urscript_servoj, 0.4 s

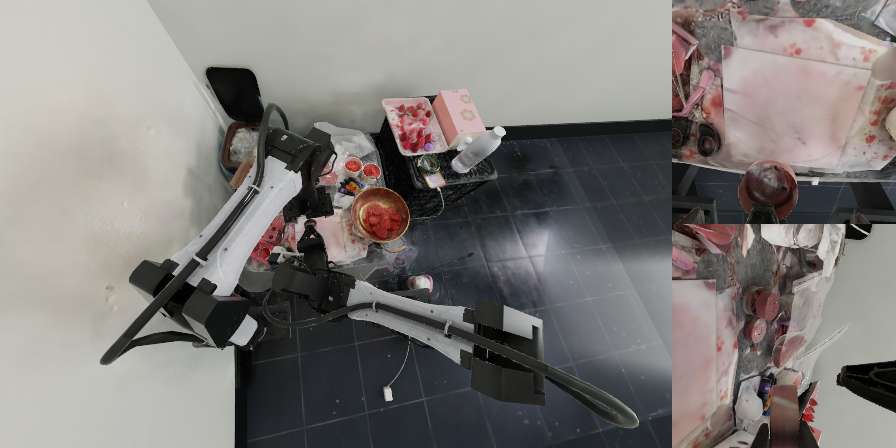R joints 68 86 44 -6 53 -53, 253 34 127, 89 7 -45, 44 11 89, 14. L joints -32 111 105 -88 6 -37, 284 29 155, -10 -6 -99, 9 -99 5, 76. Camera 112 2 654, 28 -8 -96, -11 -99 5
servoj([1.1807, 1.4977, 0.7642, -0.1095, 0.9311, -0.9204]) # right
rq_move(217) # right
servoj([-0.5653, 1.9298, 1.8346, -1.5379, 0.1091, -0.6481]) # left
rq_move(45) # left

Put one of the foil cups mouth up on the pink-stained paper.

servoj([1.1811, 1.4729, 0.7398, -0.1045, 0.9551, -0.9290]) # right
rq_move(229) # right
rq_move(47) # left
